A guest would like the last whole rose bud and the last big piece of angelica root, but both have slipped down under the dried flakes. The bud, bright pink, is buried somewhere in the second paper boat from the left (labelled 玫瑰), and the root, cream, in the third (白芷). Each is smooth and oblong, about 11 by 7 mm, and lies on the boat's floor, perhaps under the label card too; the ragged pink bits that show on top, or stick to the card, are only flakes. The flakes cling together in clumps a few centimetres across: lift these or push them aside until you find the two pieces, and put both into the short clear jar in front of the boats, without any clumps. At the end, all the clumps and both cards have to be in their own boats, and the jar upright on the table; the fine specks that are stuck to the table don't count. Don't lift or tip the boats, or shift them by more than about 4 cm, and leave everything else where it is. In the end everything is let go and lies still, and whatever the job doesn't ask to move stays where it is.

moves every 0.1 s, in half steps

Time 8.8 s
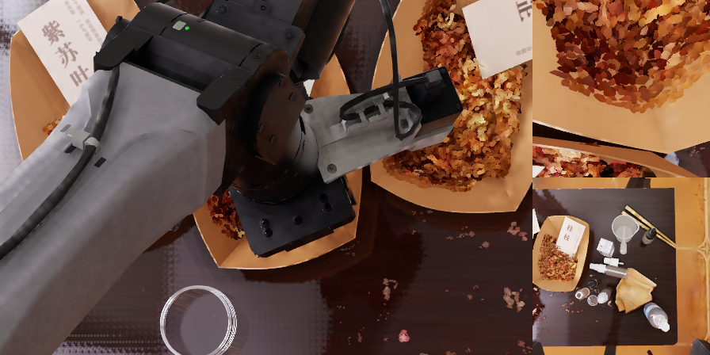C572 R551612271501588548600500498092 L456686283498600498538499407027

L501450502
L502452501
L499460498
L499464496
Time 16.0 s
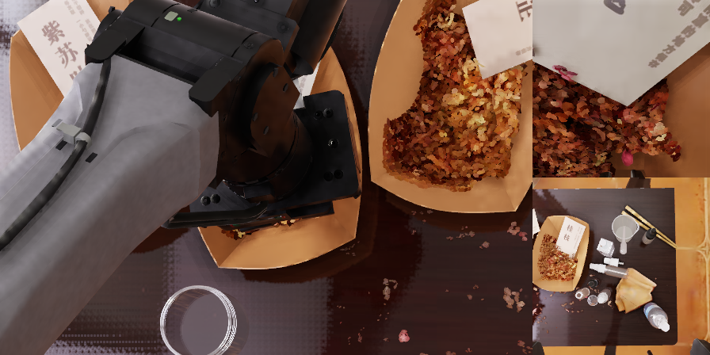C572 R551612271501588548600500498092 L456684283499600496598502518014

L508486502505496497500
L508486502505496497500
L507486504505498497500
L505486504
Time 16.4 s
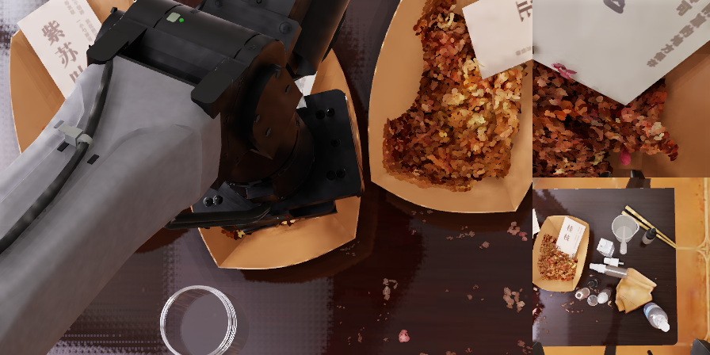C572 R551612271501588548600500498092 L457684283499600496598502519014

L503486503
L503490503
L502496501
hold
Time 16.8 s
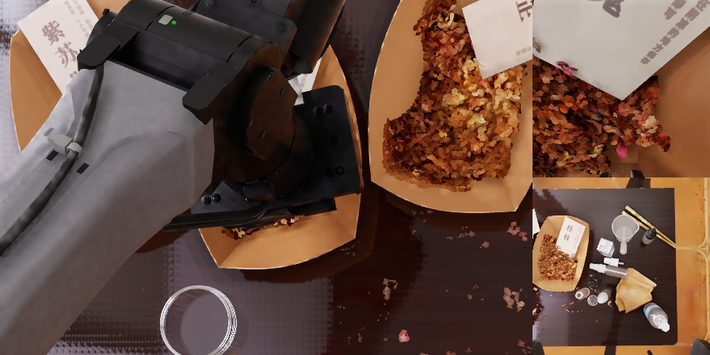C572 R551612271501588548600500498092 L457682283500600498598501520014

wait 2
L502508501
L504516499
L504522499
L502526499
L501528498
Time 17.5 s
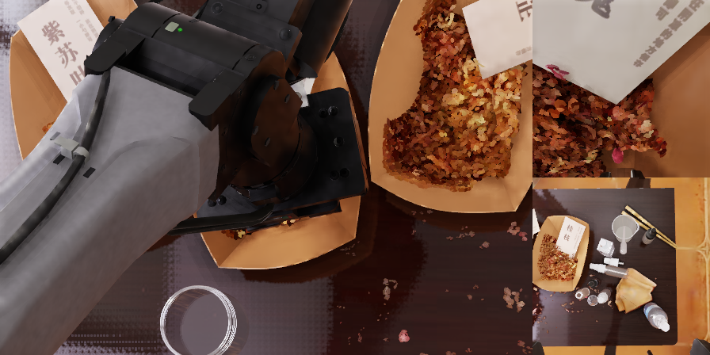C572 R551612271501588548600500498092 L458683283500600499598500519014

L499530498
L499528498
L499526498
L499524498
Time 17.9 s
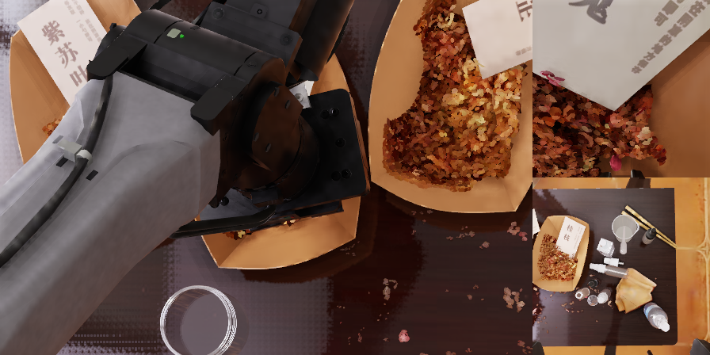C572 R551612271501588548600500498092 L458684284501600501598499519014

L497524495493500502500
L498524493493500502500
L498524493493500502500
L496522493493500502500
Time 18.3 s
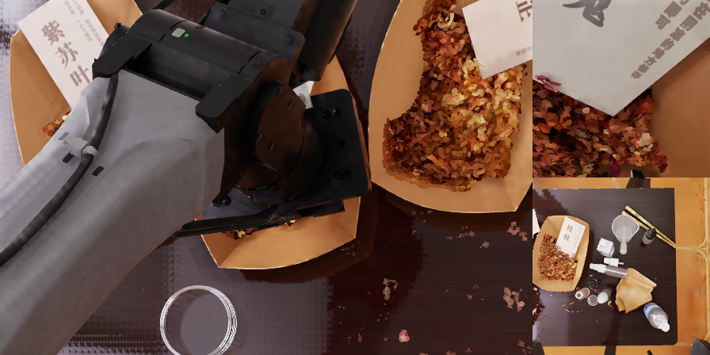C572 R551612271501588548600500498092 L458686284500600500598500519014

L497516495
L499508498
hold
hold
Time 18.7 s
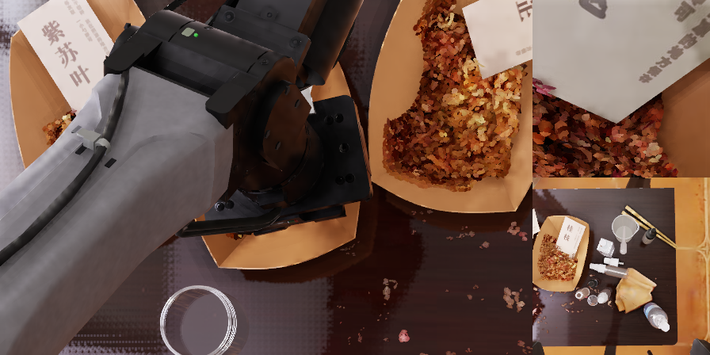C572 R551612271501588548600500498092 L457687283500600498598501519014

hold
L499498502500500500495
L499498502500500500495
L500498500500500500495
L500498500500500500495
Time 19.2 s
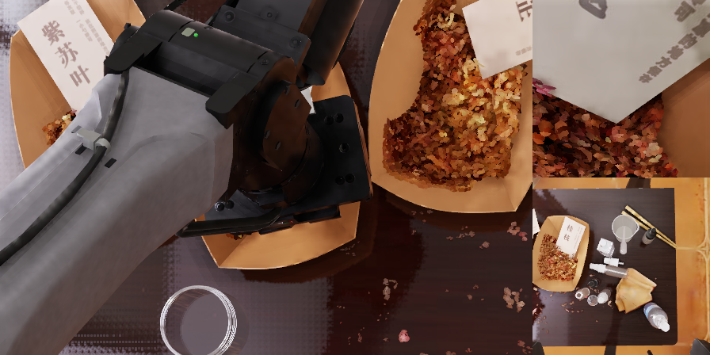C572 R551612271501588548600500498092 L457687283500600498598501519007

L500498500500500500495
L500498500500500500495
L500498500500500500495
L499488502500500500507
L499478502
L501460502
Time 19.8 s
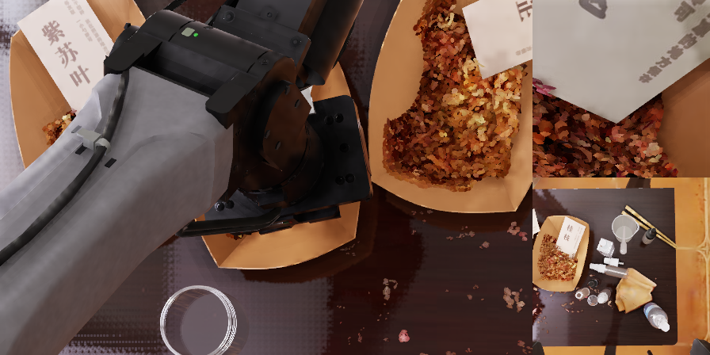C572 R551612271501588548600500498092 L458687283499600498598501519007

L501444502
L495424494
L489410482
L463404447
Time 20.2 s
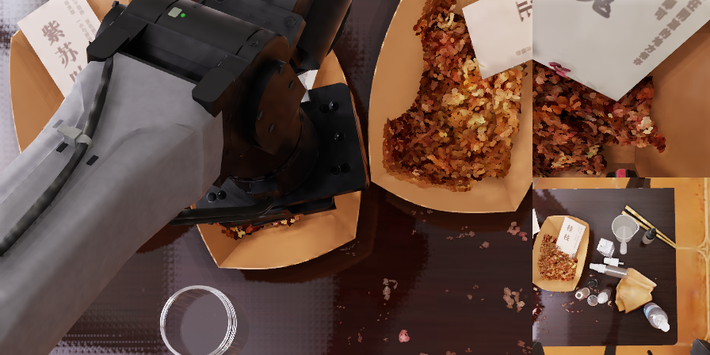C572 R551612271501588548600500498092 L458682283499600497598502519007

L440402422
L420430397
L410462382
L425492394493504502500
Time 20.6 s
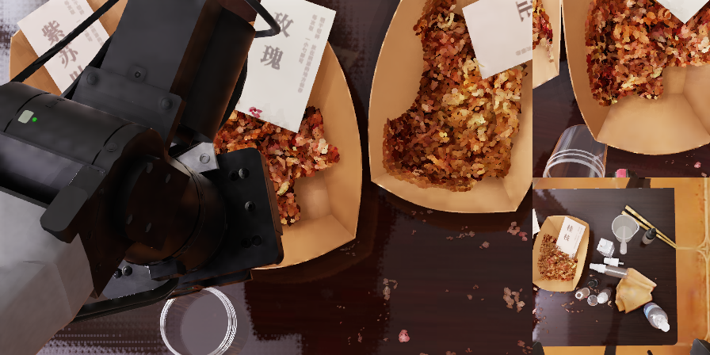C572 R551612271501588548600500498092 L446671270500600500598500521007

L440502413495504503500
L465506448
L481508472
L491504489
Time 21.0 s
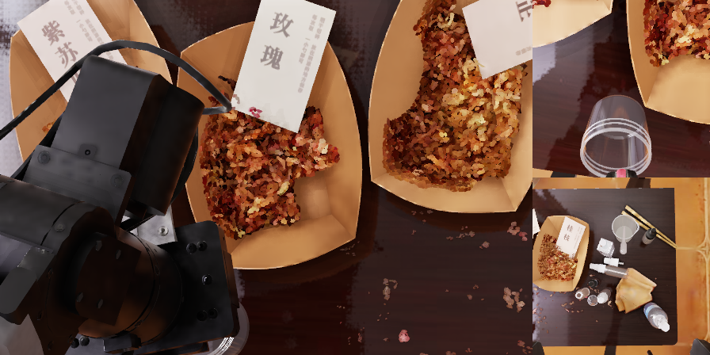C572 R551612271501588548600500498092 L441673261499600496598502521007

L493500496
L496494501505502497500
L495494503505502497500
L497494503504502499500
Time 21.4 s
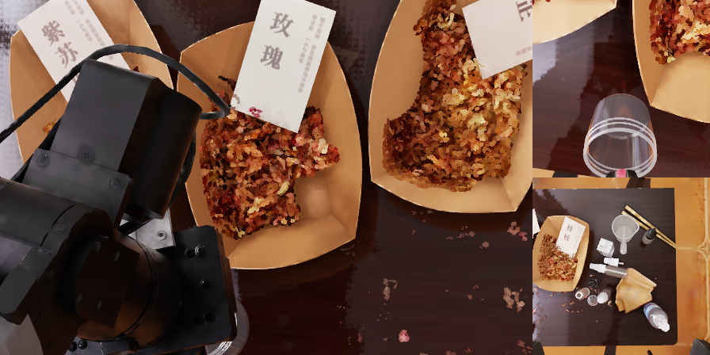C572 R551612271501588548600500498092 L441674261499600496598502520007

L498494501504502499500
L499494502
L499494502
L499496502
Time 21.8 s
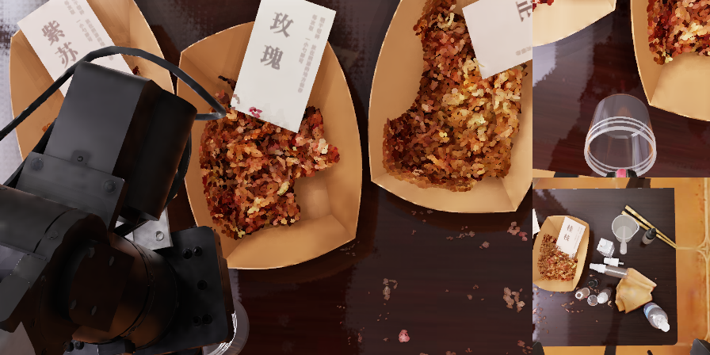C572 R551612271501588548600500498092 L441673261499600497598501519007

hold
hold
hold
L498508499
L499518498
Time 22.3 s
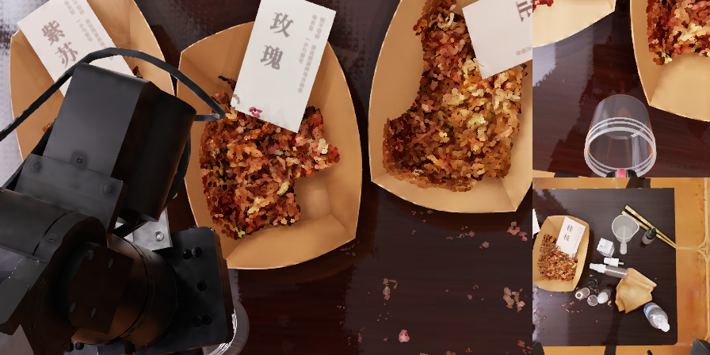C572 R551612271501588548600500498092 L440674261500600497598501519007

L499528498
L502532501
L503532505
L502530507
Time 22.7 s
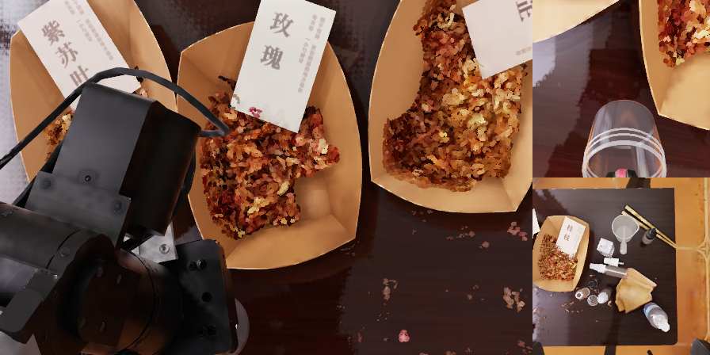C572 R551612271501588548600500498092 L440677260500600498598501519007

L502526507
L503524505
L501518502
L502516501
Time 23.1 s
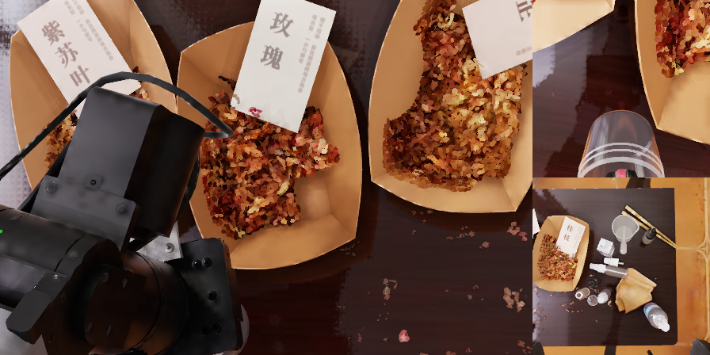C572 R551612271501588548600500498092 L440679261500600500598500519007

L501512498
L501512498
L499512496
L499512496
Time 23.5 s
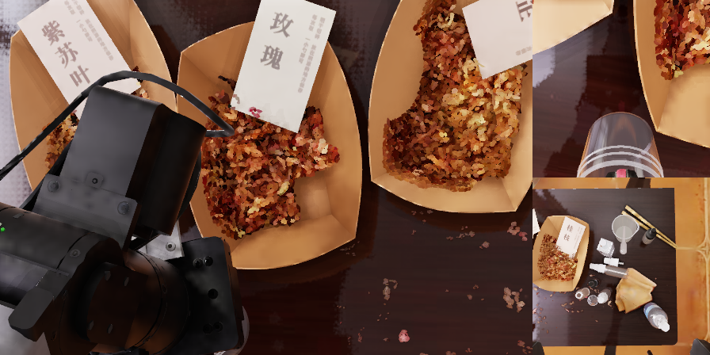C572 R551612271501588548600500498092 L440680261500600499598500519007

L501510496
L501506498
hold
hold
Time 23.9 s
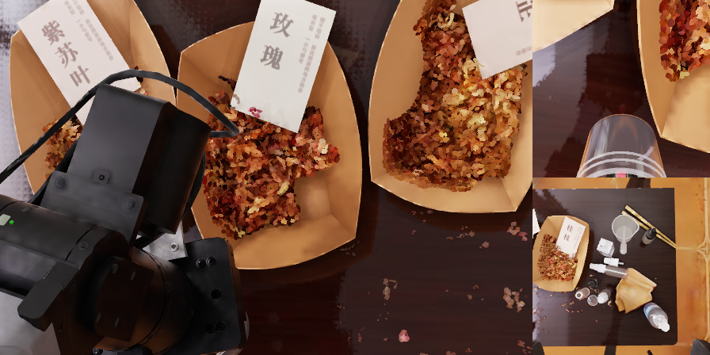C572 R551612271501588548600500498092 L440681261500600498598501519007

hold
L500498500500500500514
L500496500500500500508
L500484500
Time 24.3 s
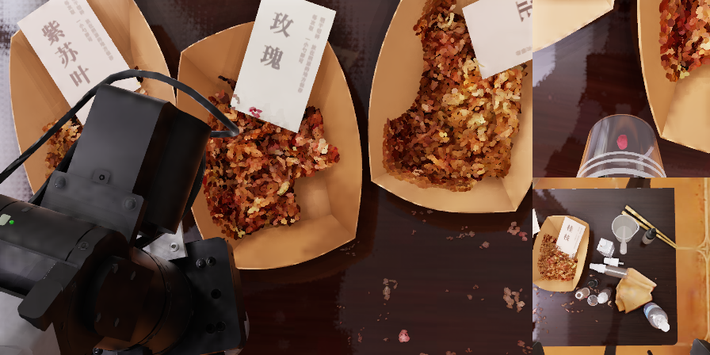C572 R551612271501588548600500498092 L440681261500600498598501519016

L500474500
L500446500
L500418500
L529408521502508499507
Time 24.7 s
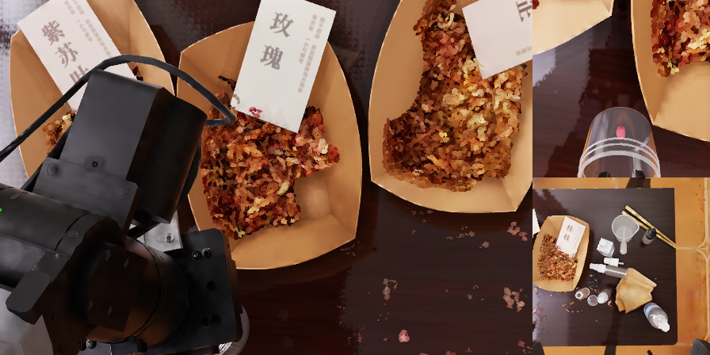C572 R551612271501588548600500498092 L441677261499600497598501519015

L556414537502514499507
L587444553498522501505
L603478560493524504500
L608498565491524503500
